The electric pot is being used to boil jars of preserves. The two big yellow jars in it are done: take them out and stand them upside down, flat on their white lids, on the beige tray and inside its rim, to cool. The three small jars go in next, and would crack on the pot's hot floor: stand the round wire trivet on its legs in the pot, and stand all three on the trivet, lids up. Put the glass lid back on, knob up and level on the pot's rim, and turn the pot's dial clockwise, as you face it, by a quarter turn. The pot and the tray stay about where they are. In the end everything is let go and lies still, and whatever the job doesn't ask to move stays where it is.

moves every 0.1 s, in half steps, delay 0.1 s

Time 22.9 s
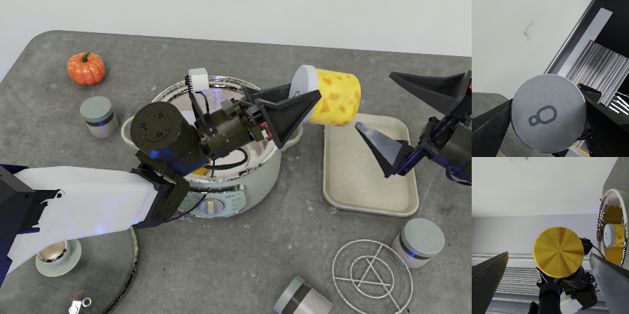C553 R546588339417484554482598502089 L527586342589471534513444418074

R500506504 L498484500506498495490
R500506504 L498488500
R500504502 L498494500
hold
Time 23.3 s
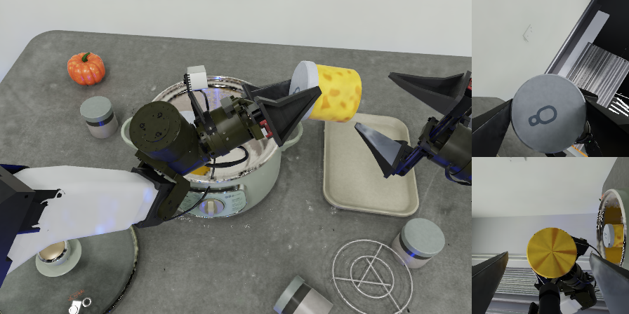C553 R546588339417484554482598502089 L527584342589469534513446417074

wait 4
R482498504
R465496509
R459494510
R467494511
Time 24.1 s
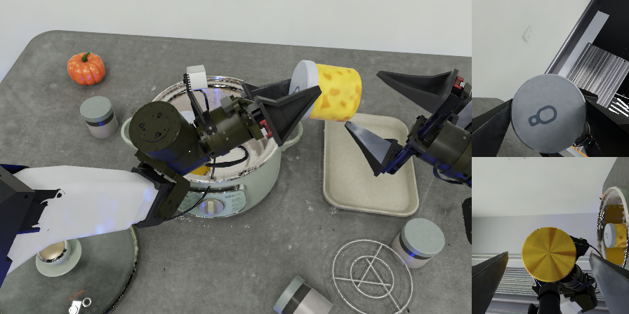C553 R542588340417484554482598501089 L527584342588468534513446417074

R473496510
R482496506
R486498505
R488498505
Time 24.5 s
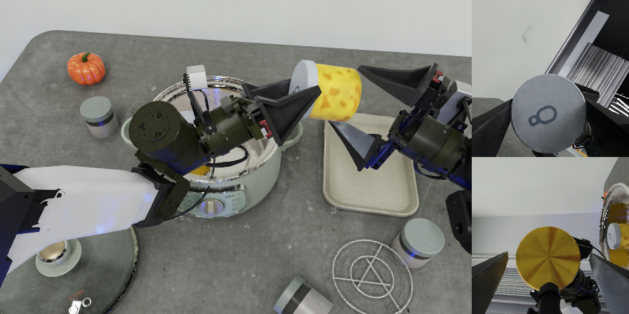C553 R537587341417484554482598501089 L527584342588468534513446417074

R484496505
R488498503
R488498503
R486498505
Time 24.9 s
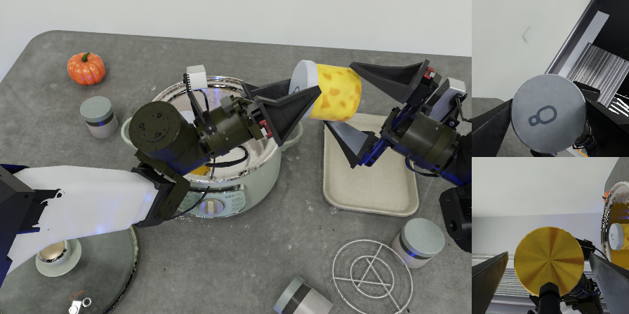C553 R535587342417484554482598501089 L527584342588468534513446417074

R488498503
R494500503
hold
R500500500500500500460
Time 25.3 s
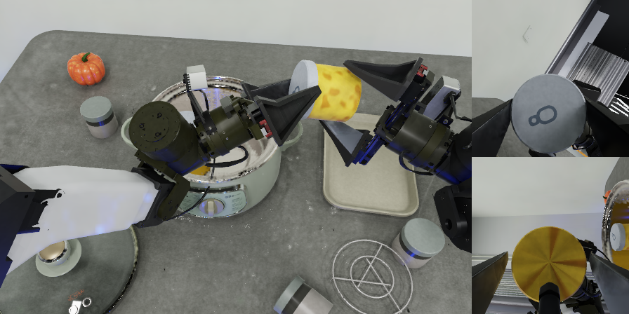C553 R533586343417484554482598502089 L527584342588468534513446417074

R500500500500500500460
R500500500500500500460
R500500500500500500460
R500500500500500500460
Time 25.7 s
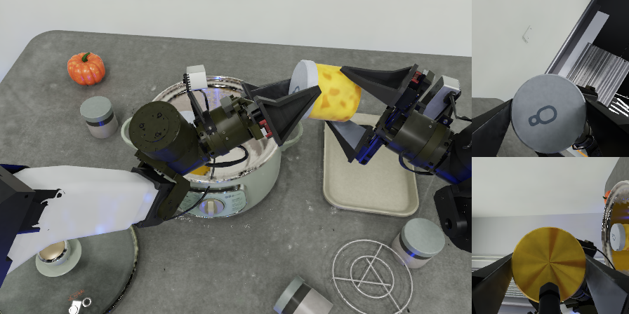C553 R533586343417484554482598502070 L527584342588468534513446417074

R500500500500500500460
hold
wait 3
L500502500498500502515
L500500500498500502515
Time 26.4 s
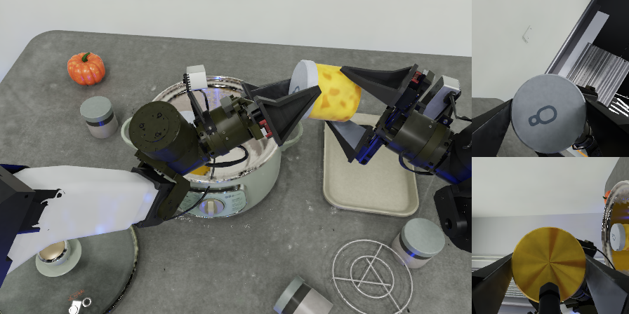C553 R533586343417484554482598501070 L527584342588468534513446417075

L500502500498500502512
L502506500
R500496498 L502506500
R500496498 L502504500
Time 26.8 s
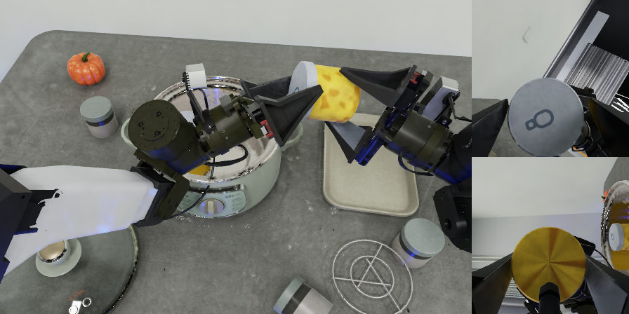C553 R533587343417485554482598501070 L527583342588468535513446417087

hold
R516500501502500496490 L486500497498498502500
R532506501501500492490 L472496498496496502500
R539518509500500478490 L464500503491486511500
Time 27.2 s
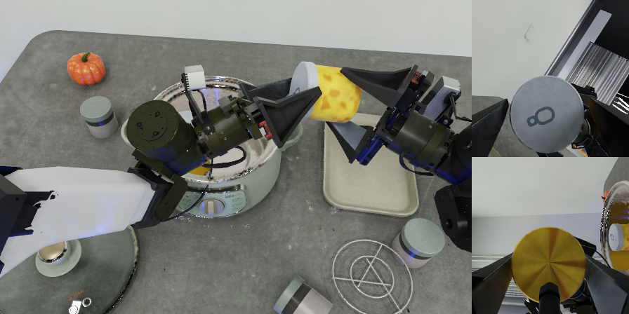C553 R534587343417485554483599501070 L526584341589470535514445418087

R536526517501500466490 L464510507481476518500
R530536521500498458490 L467518515478470522500
R526544522500498454490 L471524515476470522500
R524548522500498454490 L471532517476470522500
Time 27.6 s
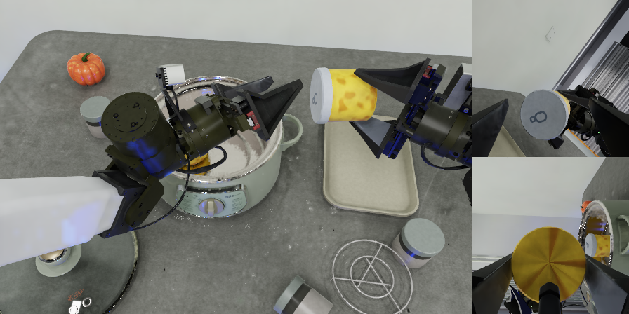C553 R541591347416502555504600502070 L518584343584483551532439427087

R522546522502498454490 L471530517476470522500
R524546524502498456490 L471530515476470524500
R524550524500498454490 L471530515476470524500
R524550524500498454490 L471530515476470524500
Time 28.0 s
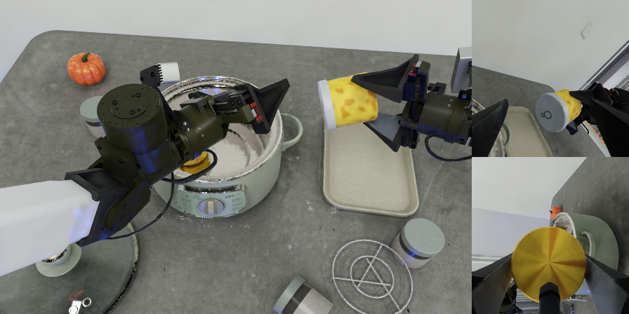C553 R545599352420525555533594504070 L513588345574504567553436445087

R524548522500498456490 L469528517478470522500
R524548522500498456490 L469526515478470522500
R524546524500498456490 L469526515478470522500
R524544524500498456490 L469524513478470522500
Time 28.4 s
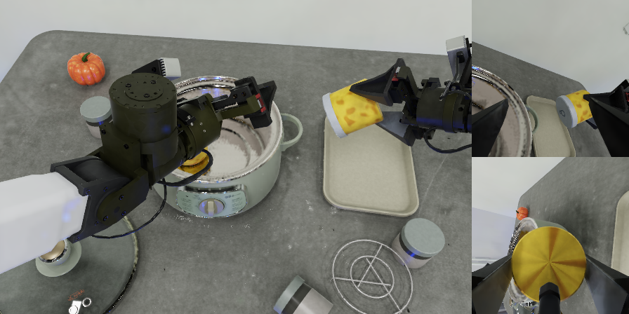C553 R551607357431547555558581505070 L507593348558524577571439466087

R522542522500498456490 L467524513478468522500
R522542522500498456490 L467524513476468520500
R522542524500498458490 L467528513476468520500
R522542524500498458490 L467530511476468522500
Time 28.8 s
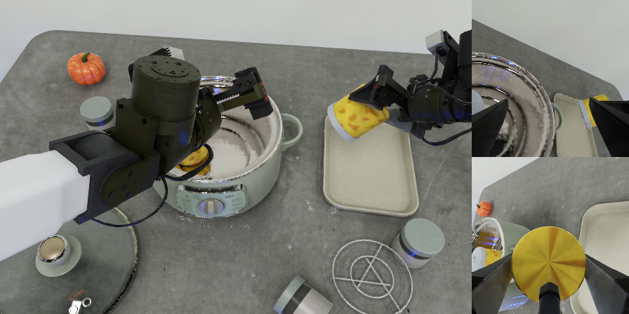C553 R555615362447564555579561506070 L502597350539542582583446488087

R524542526500500458490 L467530511476468522500
R524540526500500456490 L465528511478468522500
R524540526500500456490 L465528509478468522500
R524540526500498456490 L464526507478468522500
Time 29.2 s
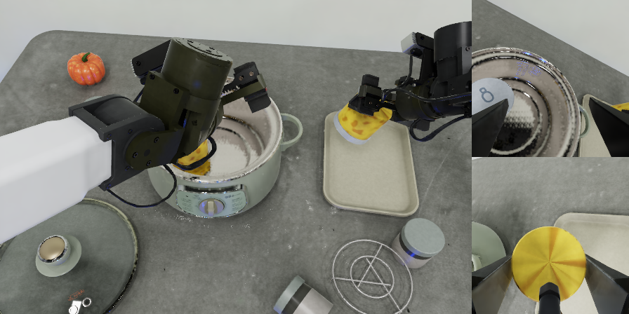C553 R560622368467576556593536507070 L496601353516558580590459512087

R526540526500500458490 L464526507476468522500
R526540526500500458490 L464526507476468522500
R524536524501500462490 L464526505480470520500
R518524517500500472490 L470520503485478515500
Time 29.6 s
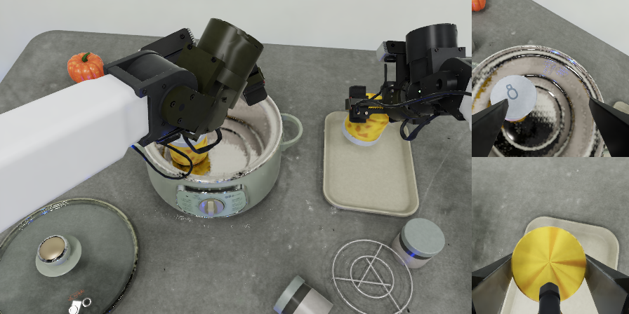C553 R564630373488582556599509508070 L491605355494570571591474533087

R511510507499500486490 L472516502487478515500
R504502502 L474514504487478515500
L472516504487478515500
L478512500491484511500
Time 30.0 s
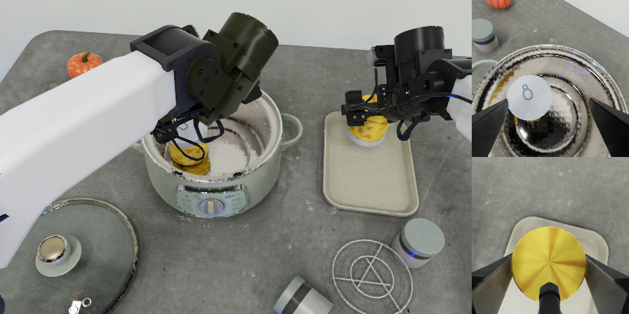C553 R566632374495582557600500509070 L487608356479575563588486546087

L482508500493486511500
L484508503493486511500
L480512504491484513500
L476514502491484513500
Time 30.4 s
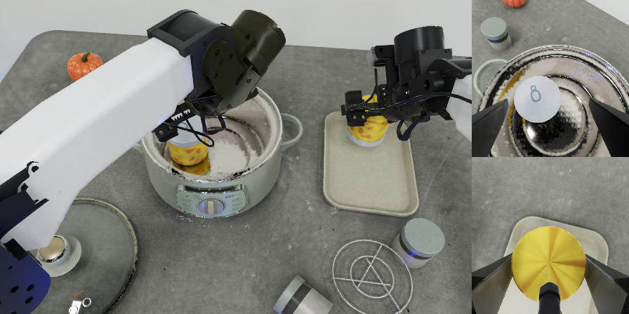C553 R566632374495583556600500509070 L485609357471577557585493553087

L478510500493486511500
L486506499497492508500
L490504499499496506500
L494502501
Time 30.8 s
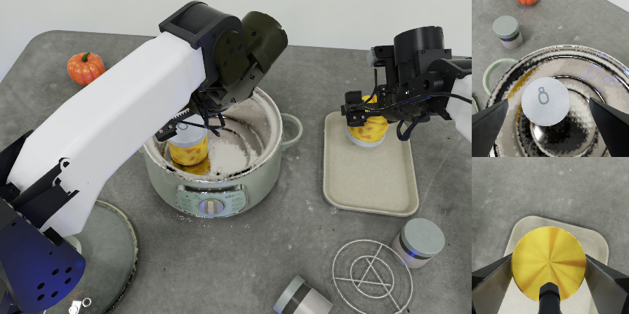C553 R566632374495583556600500509070 L483611357464578551582500558087

L496502502
L496502502
L496502500
hold
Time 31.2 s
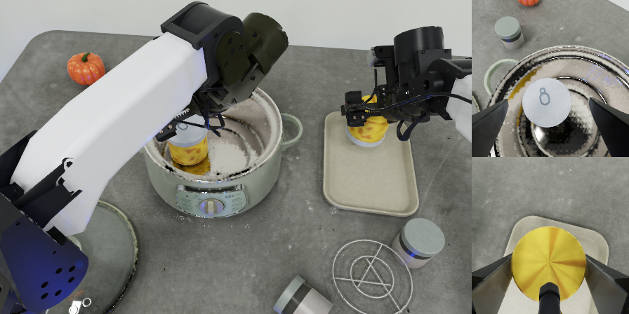C553 R566632374495583556600500509070 L483611357463577551581501558087

hold
hold
hold
R500512504 L493512507500496500500
R499522506 L487526513500494500500
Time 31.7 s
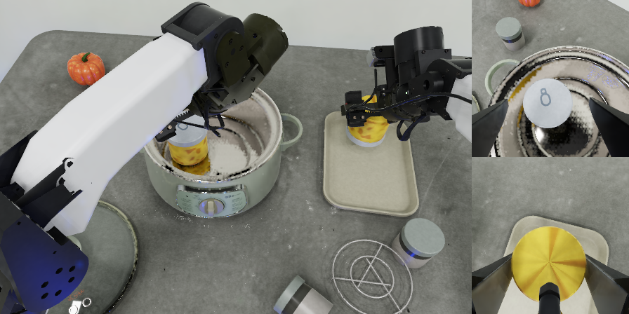C553 R566632374495583556600500509070 L482611357462577551581501559087

R499528506 L485542517500490498500
R500530504 L486554519502490498500
R500528502 L491550513502490498500
R500522502 L499538508502492498500
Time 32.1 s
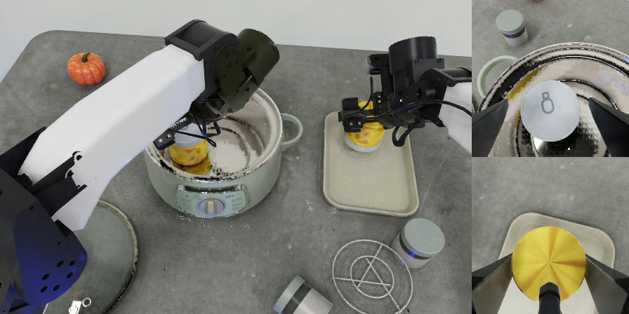C553 R566637375495583556600500509070 L479620359459577548577501563087

R500516502 L504526504502494498500
R500512502 L502526502
R500508502 L502522500
R500504502 L502516502
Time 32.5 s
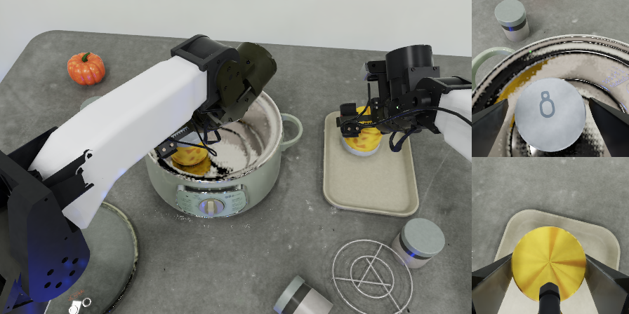C553 R566640375495583556600500509070 L479625360458578547575501566087

L502508502
hold
R500502500502502502520 L502498502502500500460
R500502500502502502520 L502498502502500500460
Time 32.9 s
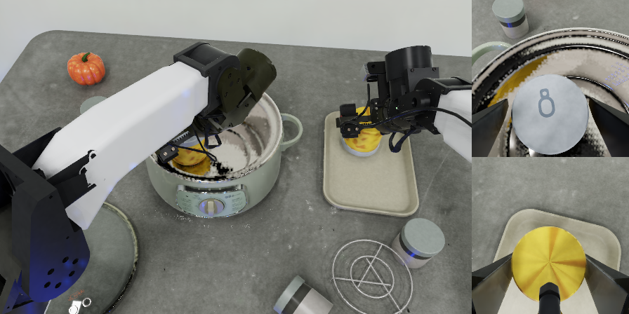C553 R566640375495583556600500509071 L479627360458578547575501566081

R500500500502500500516 L502498500502500500460
L502498500500500500460
L502498500500500500460
hold
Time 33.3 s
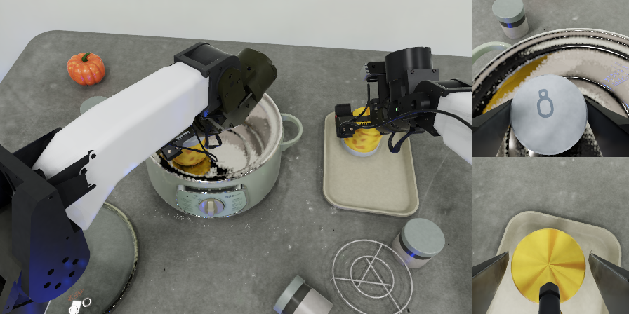C553 R565640375495582557600500508088 L479627360458577547575500566074

hold
R500480498 L500474500
R500460500 L498450500
R498446498497500508500 L498428498504504498490
